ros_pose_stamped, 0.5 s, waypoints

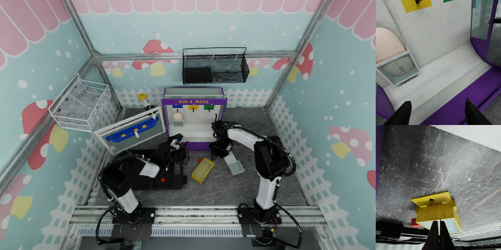R 282 -103 57, -21 31 -93, -83 -55 0, 0. L 371 81 115, 85 -48 -21, -52 -82 -23, 67. Camera -126 37 881, 62 1 -78, 0 -100 -1
right_pose: {position: {x: 0.2818, y: -0.1034, z: 0.0566}, orientation: {x: -0.865, y: 0.464, z: 0.168, w: 0.087}}
right_gripper: {position: 0.0000}
left_pose: {position: {x: 0.3712, y: 0.0806, z: 0.1153}, orientation: {x: 0.725, y: -0.285, z: 0.621, w: 0.085}}
left_gripper: {position: 0.0667}

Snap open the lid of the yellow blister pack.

left_pose: {position: {x: 0.3455, y: 0.0617, z: 0.1056}, orientation: {x: 0.705, y: -0.470, z: 0.504, w: 0.164}}
left_gripper: {position: 0.0550}
